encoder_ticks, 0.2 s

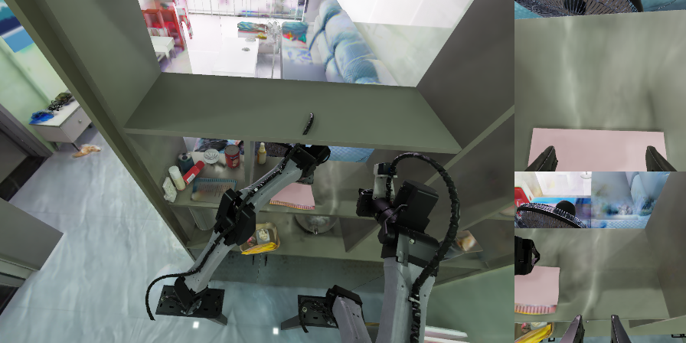R joints -19 51 64 -47 -14 -11, 273 -281 614, 85 -3 -53, -2 -100 3, 23. L joints -44 135 137 -68 -19 -36, 432 -110 467, 51 -4 -86, -6 -100 1, 69. Camera -81 31 1127, 62 1 -79, 6 -100 3
1830,2624,2781,1514,1883,1922,23,1547,3586,3612,1280,1834,1633,69

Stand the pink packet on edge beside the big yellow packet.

1830,2624,2781,1514,1883,1922,24,1555,3617,3640,1270,1840,1648,70
